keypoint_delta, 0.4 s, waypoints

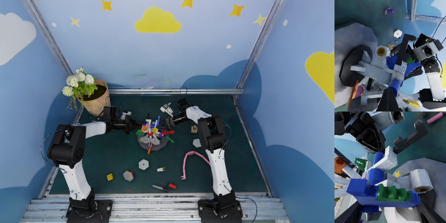R -39 786 534, -92 33 -20, 11 71 69, 73. L -158 773 531, 91 35 22, 29 -92 27, 0. Camera 889, 0 77 63, 100 0 0

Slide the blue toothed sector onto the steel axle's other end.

R491499503505533527497474471 L500501500500499500500499501
